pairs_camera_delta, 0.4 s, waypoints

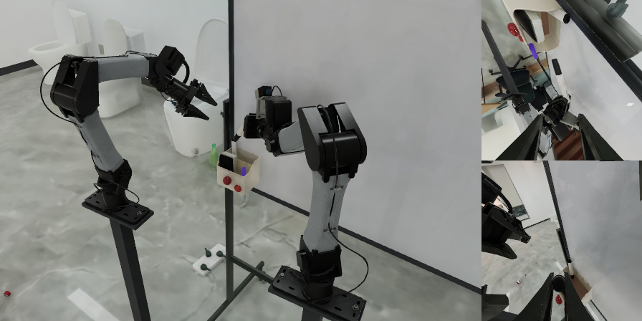R 26 -120 1143, -40 -32 86, 91 -3 42, 16. L -95 -154 1167, 84 49 21, 42 -85 32, 52. Camera 1695, 1 -83 -56

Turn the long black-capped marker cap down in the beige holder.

R: position x=+11 y=-6 z=+29 rotation rx=-10.3 ry=+4.9 rz=-21.4 grip=-16 | L: position x=+0 y=-3 z=-1 rotation rx=+0.2 ry=+0.2 rz=-0.2 grip=-1
